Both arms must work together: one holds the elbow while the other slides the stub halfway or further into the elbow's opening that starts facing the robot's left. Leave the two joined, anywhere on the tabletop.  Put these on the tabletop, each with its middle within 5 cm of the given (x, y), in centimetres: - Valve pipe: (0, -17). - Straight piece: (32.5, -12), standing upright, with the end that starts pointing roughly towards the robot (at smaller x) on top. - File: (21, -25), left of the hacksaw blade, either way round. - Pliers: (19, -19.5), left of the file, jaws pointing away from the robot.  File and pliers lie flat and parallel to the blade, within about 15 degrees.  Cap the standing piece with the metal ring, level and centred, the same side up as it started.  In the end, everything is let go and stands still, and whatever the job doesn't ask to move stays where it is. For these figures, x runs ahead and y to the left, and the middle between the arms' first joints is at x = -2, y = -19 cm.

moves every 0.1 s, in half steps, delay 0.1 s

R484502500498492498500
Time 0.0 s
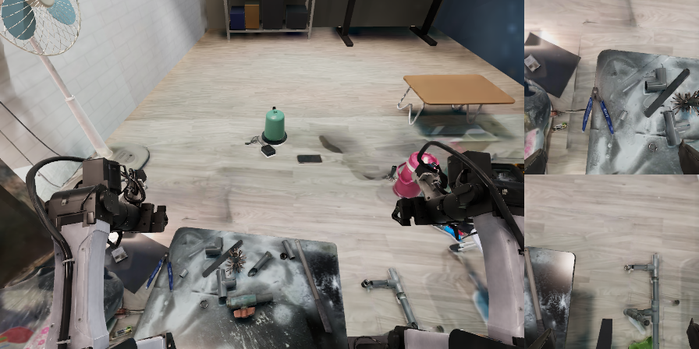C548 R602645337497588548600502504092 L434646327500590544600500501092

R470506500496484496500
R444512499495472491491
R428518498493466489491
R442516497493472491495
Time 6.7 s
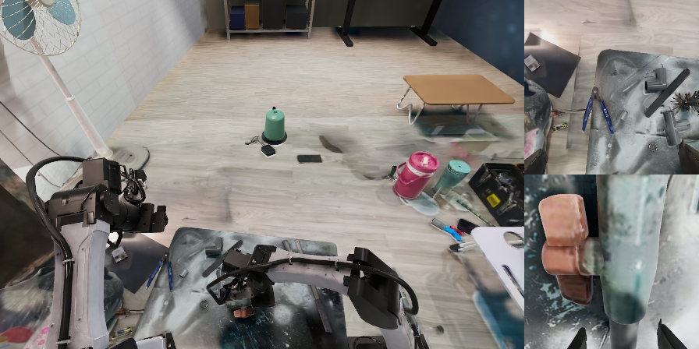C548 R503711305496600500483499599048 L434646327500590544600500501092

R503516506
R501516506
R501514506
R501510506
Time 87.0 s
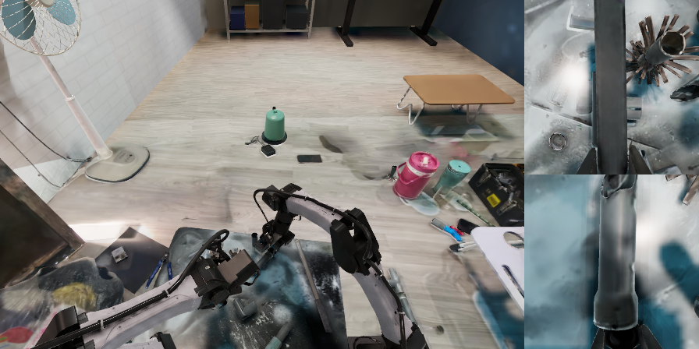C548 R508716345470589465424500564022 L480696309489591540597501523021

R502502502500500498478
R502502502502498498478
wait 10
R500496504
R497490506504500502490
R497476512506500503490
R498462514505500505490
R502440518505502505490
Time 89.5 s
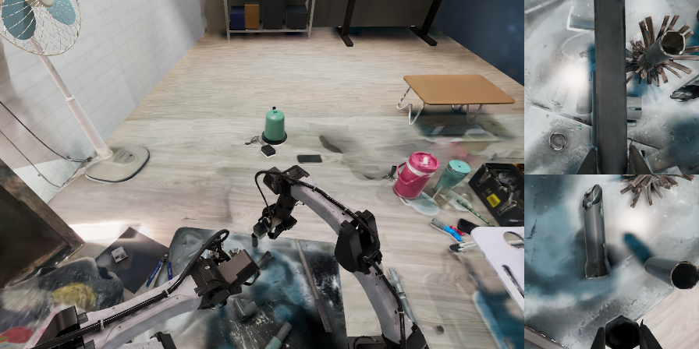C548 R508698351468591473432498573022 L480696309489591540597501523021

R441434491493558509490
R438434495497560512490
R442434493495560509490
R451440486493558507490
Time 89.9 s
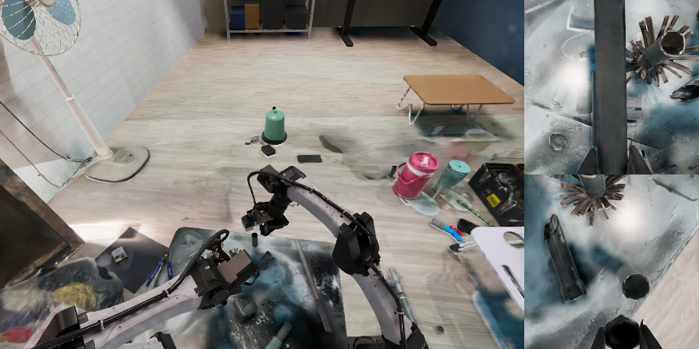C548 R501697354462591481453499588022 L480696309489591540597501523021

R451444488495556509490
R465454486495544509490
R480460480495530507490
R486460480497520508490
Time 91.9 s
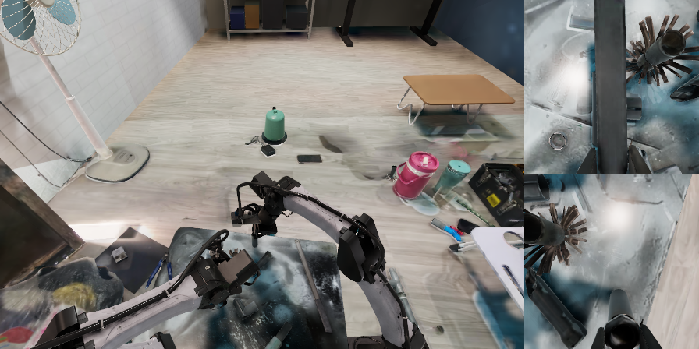C548 R495698352457590492483501599022 L480696309489591540597501523021

R496482502
R498488502
R498494504
R500496504
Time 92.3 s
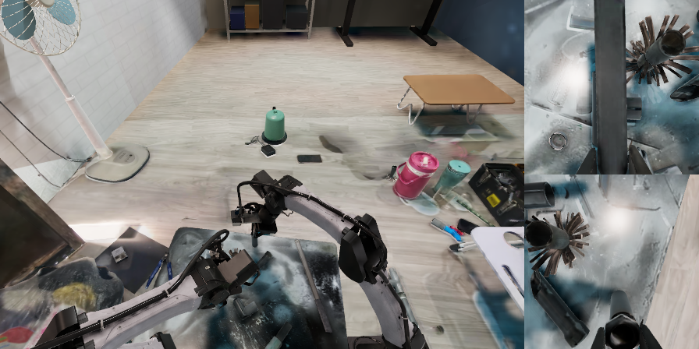C548 R494696352455589492483501599022 L480696309489591540597501523021

R500496504
R500496504
R500498504
R500496504
R500498504
R500498504
R500498504
R500498504
R498498502
R500500502
R500502504
R502506504
R504510504
R504512504
R506514501
R506516499
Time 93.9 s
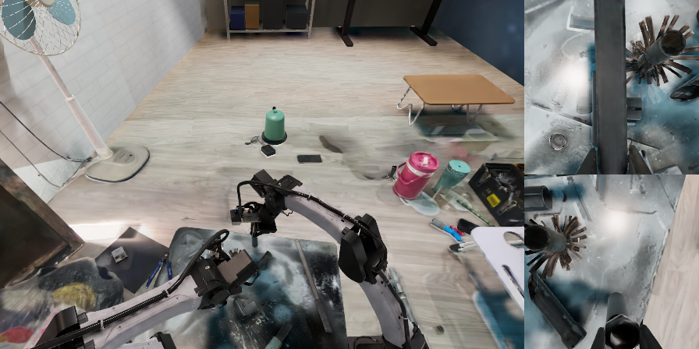C548 R493696353454589493483499599022 L480696309489591540597501523021

R508516499
R508516497
R508516497
R508516497
R508516497
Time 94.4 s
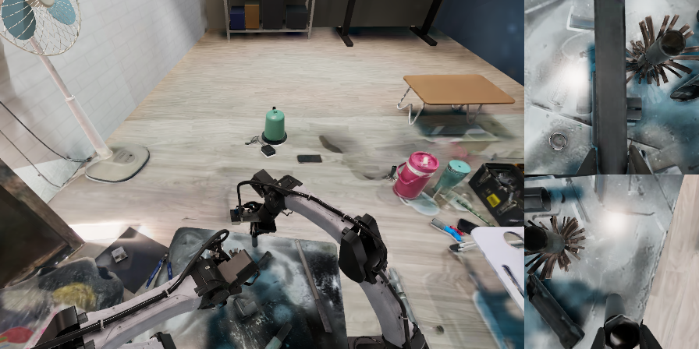C548 R493696353454588493483499599022 L480696309489591540597501523021

R508512497
R506508499
R504506500
hold
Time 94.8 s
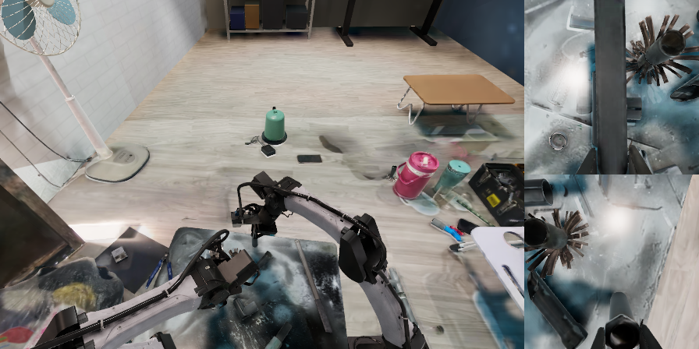C548 R494698352455589492482500598022 L480696309489591540597501523021

hold
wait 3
R500500500500500500528
R500500500500500500528
R500500500500500500522
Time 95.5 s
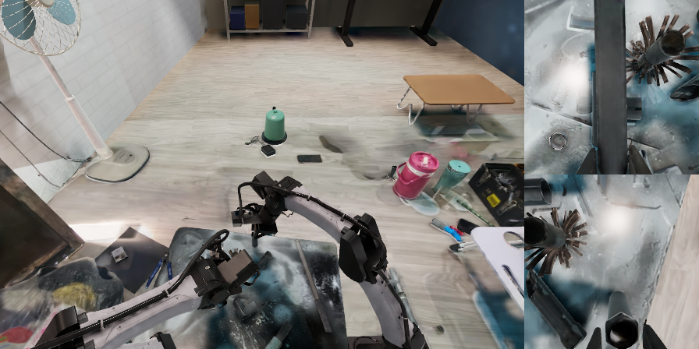C548 R494698353455589492483500598038 L480696309489591540597501523021

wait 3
R498494502502500500500
R498488504504500502500
R498468504
R498448504
R520430500502506504500 L514486487
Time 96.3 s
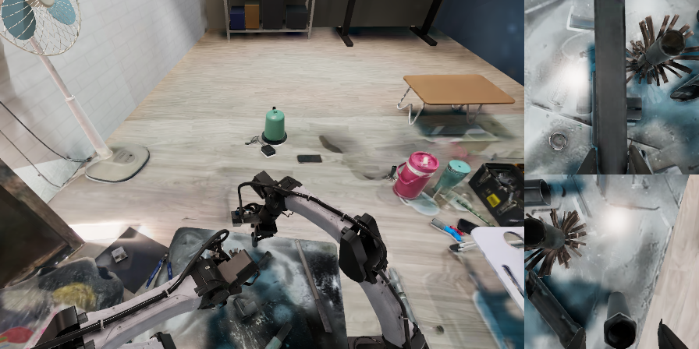C548 R495697352455589491483501598049 L480696309489591540597501523021

R538424504503510508500 L527472477
R538444502499510506500 L530470485
R553466496497512506500 L553460496507494493490
R566492486493516505500 L565460492505492495490
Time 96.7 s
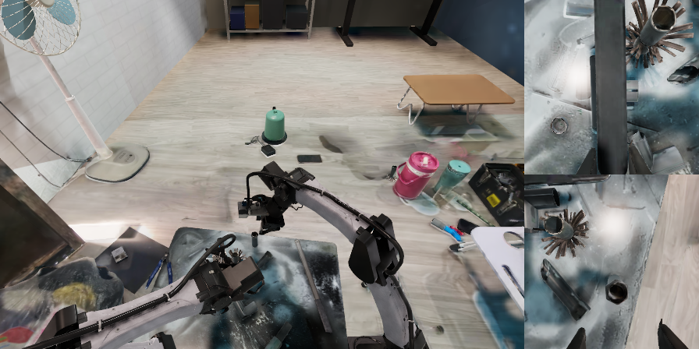C548 R501686353451587495487498599049 L483693303489592538598504520021

R580502483491518507500 L582458487505492495490
R559494491493516505500 L563466497507490493490
R555488492495516507500 L566480504507490493490
R558492489497516510500 L576490507507490495490
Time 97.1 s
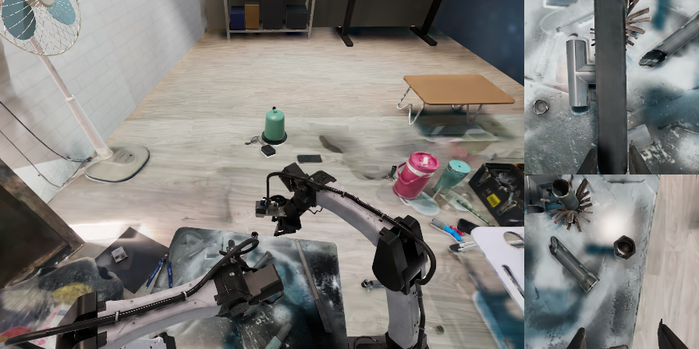C548 R512686352448586498494499600049 L492690300489592538598504520021

R576496487495520509500 L594496507506492497490
R557494493495516507500 L570494508506494497490
R553492492495516509500 L567498512507494495490
R556496488495514509500 L577502515507494495490
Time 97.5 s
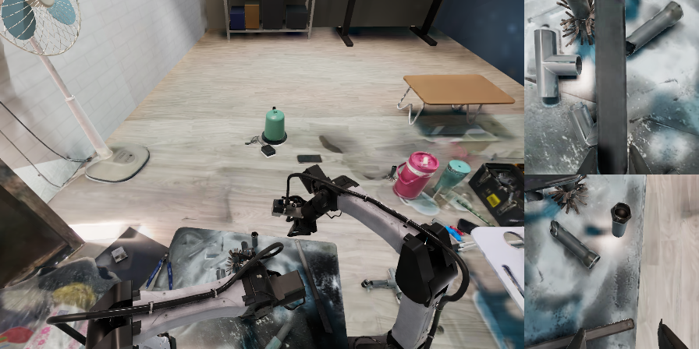C548 R523684351444583503503499600049 L503691300488592538598504521021

R574498486495518509500 L593510515506494497490
R555494492497514510500 L573510513504496496490
R553494492499512510500 L573512515505496495490
R557496491499512510500 L581514517505496493490
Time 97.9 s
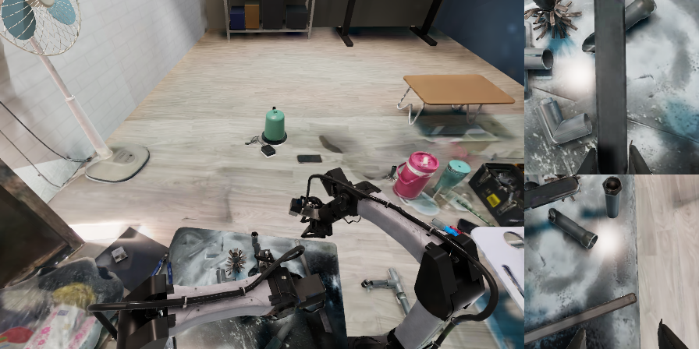C548 R534683350441580508513500599049 L514694300487592538597505522021

R574498488499516510500 L597524517505496495490
R553496494501510508500 L575522513504496496490
R551494494501510510500 L573524515505496495490
R557498493501510510500 L581526517505496493490
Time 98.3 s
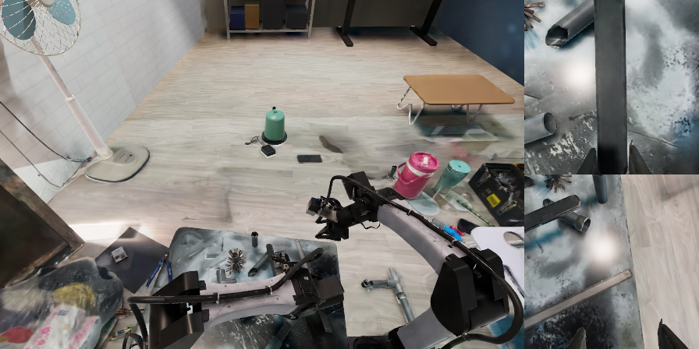C548 R546682349438577514522500598049 L524698301486592538597505522021

R572498490501514510500 L592534519505498495490
R549496494501508508500 L571528514504498496490
R533498492501504508500 L561532513504498496490
R523504491499502506500 L559530513505498495490
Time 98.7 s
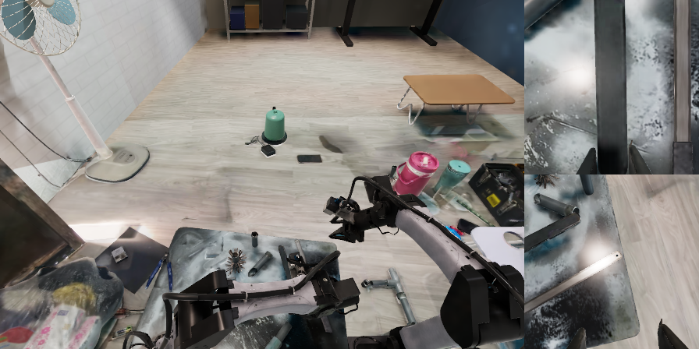C548 R556681348436574521530499595049 L534704303486592538597505523021

R525506491498504504500 L559534515505498495490
R519502494 L549532512504498496490
R511502495 L537530510505498495490
R503506492 L529526509505498495490
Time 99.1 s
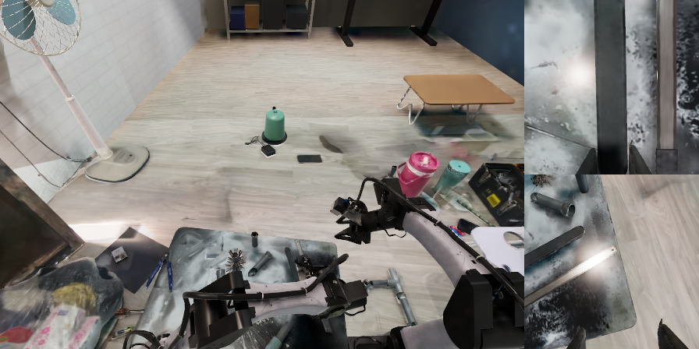C548 R561680348435572524533498595049 L540709304487592538597505523021

R499506494 L521524509504498496490
R499506494 L513528508
R499506494 L511530507
R499506494 L507526505
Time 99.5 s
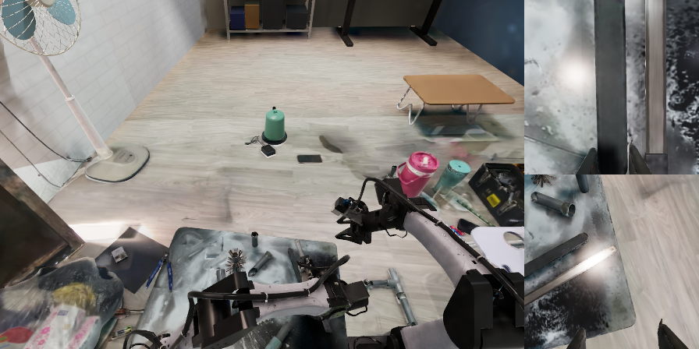C548 R561680348435572523532498595049 L543711304489592539597502523021

R498506496 L504530504
R498506498 L502534504
R500506500 L500534504
R500506500 L496530504
